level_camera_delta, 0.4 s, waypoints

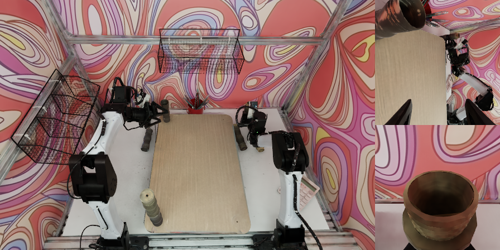R 341 810 751, -1 25 97, 100 -1 2, 35. L -108 633 565, 80 49 35, 52 -85 -2, 65. Camera 894, 0 78 63, 100 -1 0

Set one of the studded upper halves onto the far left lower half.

R500500500500500500494 L504462482483502481501
